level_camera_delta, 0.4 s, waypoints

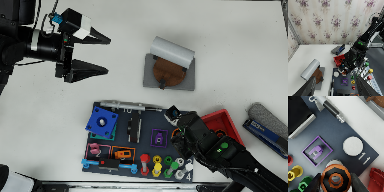R 120 922 206, -29 88 38, 78 -1 63, 46. L -79 554 291, 96 28 -3, -2 -3 -100, 64. Camera 990, 1 94 34, 100 -1 0

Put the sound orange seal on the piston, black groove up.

R500504499501500501454 L500500500500500500501
